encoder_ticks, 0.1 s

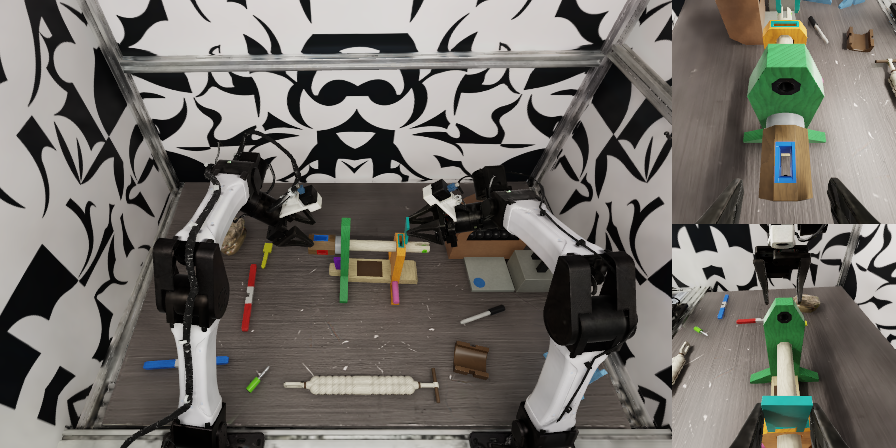R joints 5 110 88 -41 -69 -60, 406 -109 219, 7 94 -32, 100 -8 0, 31. L joints -6 124 115 -74 49 83, 420 123 183, -3 -77 -64, -100 4 0, 60. Camera -126 59 882, 63 0 -78, 0 -100 0
2104,3302,3053,1586,1262,1363,31,1983,3461,3359,1211,2610,2996,60

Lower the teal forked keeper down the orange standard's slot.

2109,3302,3033,1646,1223,1388,18,1983,3461,3359,1211,2610,2996,60
